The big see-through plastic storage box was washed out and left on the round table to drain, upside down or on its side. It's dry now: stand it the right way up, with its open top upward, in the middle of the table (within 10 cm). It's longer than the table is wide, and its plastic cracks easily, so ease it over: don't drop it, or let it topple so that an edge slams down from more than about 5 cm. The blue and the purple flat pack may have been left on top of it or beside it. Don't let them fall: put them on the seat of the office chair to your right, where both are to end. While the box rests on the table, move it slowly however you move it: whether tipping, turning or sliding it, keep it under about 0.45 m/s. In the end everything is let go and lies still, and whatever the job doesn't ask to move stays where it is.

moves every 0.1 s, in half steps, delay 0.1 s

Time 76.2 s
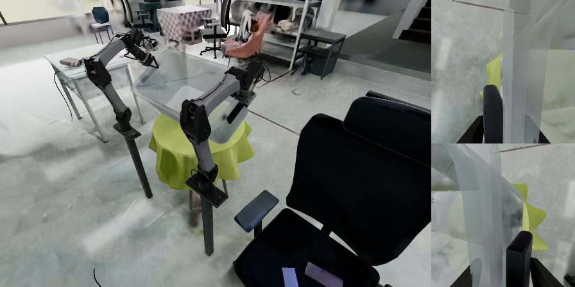C540 R531628478499571571579544457055 L406632581557575532567479429044

R501496537494494521490 L511496524484500507490
R507498542494496521490 L520498532484500507490
R513504544492496522490 L528504535482500509490
R519510546490498525490 L537510540480500509490
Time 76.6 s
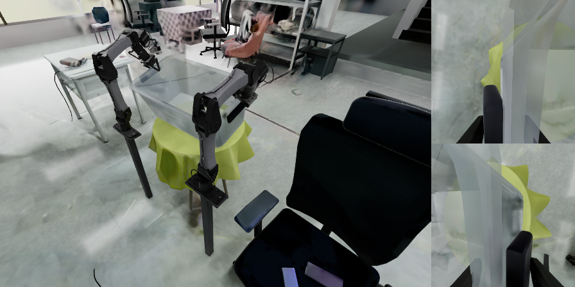C540 R532635483490580560574546451055 L406639584547586521571478433044

R522516546487500528490 L538516539477500510490
R514508534491500524490 L530508527481500508490
R502502520495500522490 L521502512483500505490
R492494504499500517490 L510494498487498500490
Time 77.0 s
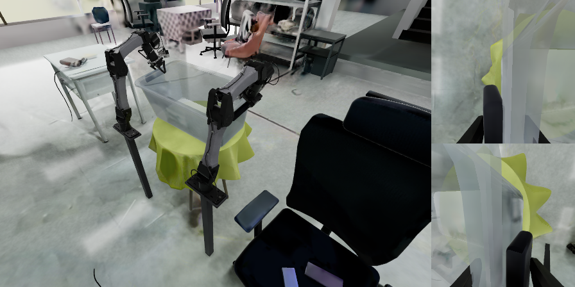C540 R539642492482585549570547446055 L412646593537592511573478435043

R488492496500500516490 L503490490488498498490
R493504497500500516490 L502502491490498497490
R497516500499502514490 L504510495490498497490
R499518502500502513490 L506512499491498498490
